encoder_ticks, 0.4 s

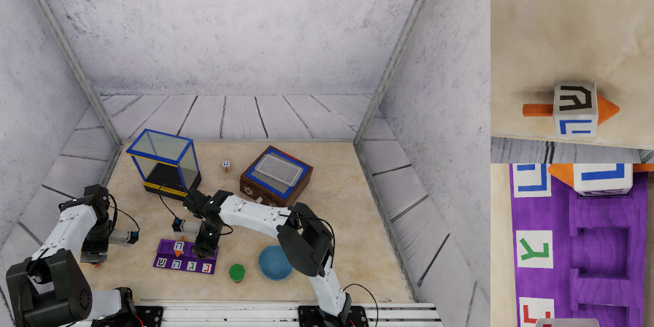R joints 58 117 93 -54 -17 -21, 191 92 72, -14 32 -94, 97 -13 -19, 72. L joints 18 76 50 -61 -21 98, 184 426 85, -7 36 -93, -98 -19 0, 91. Camera -141 -46 879, 65 0 -76, 0 -100 0
2709,3383,3102,1439,1857,1809,72,2257,2911,2612,1355,1805,3158,91

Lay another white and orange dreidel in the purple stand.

2709,3382,3116,1440,1828,1808,66,2257,2911,2612,1355,1805,3158,92
